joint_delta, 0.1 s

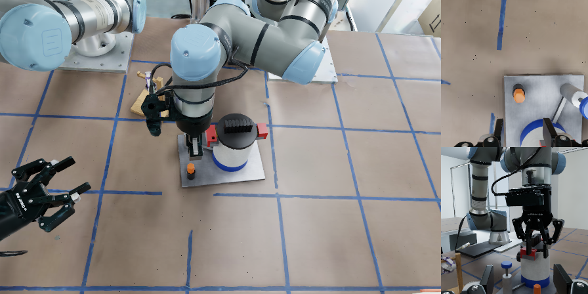R joints 75 -30 37 -7 -53 -180, 605 -233 237, -60 80 0, 80 60 0, 64. L joints -115 -110 -91 -69 90 58, 501 -11 170, 1 0 -100, -99 -12 -1, 44. Camera 861 -7 811, -49 8 -87, 1 100 9

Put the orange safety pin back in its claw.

R500500500500500500501 L497455460583500495499
